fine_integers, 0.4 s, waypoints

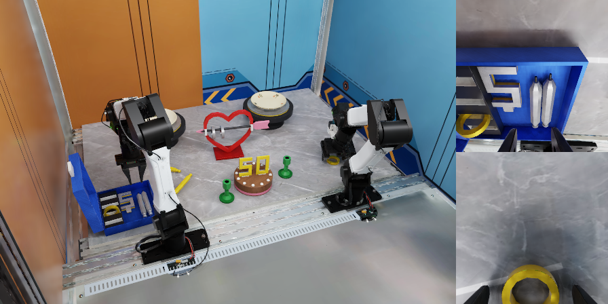R 204 -357 16, 33 -9 -94, -26 -97 0, 74. L 246 375 80, -25 2 -97, 3 -100 -3, 32. Camera -760 404 920, 75 -26 -60, -33 -94 0
20356,-35739,1602,30252,-3948,5329,7396,24566,37473,8033,-30882,-512,3927,3222

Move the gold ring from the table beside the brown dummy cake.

20264,-35791,1575,30234,-3865,5273,3356,24545,35892,9033,-31402,68,3563,3226
